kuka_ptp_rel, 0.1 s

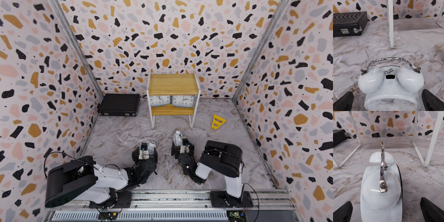R joints 59 114 22 73 50 19, 290 -66 56, 97 13 -21, 12 -99 -5, 88. L joints -64 79 12 31 -57 -29, 238 139 79, 95 -2 -31, -3 -100 -4, 93. Camera -110 27 807, 67 -1 -75, -1 -100 0

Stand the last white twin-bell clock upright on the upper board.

R: PTP_REL {A1 -0.29, A2 0.10, A3 0.31, A4 -0.37, A5 -0.10, A6 0.02}
R: GRIP(87.8)
L: PTP_REL {A1 0.83, A2 3.53, A3 -0.23, A4 4.02, A5 0.69, A6 0.60}
L: GRIP(93.1)
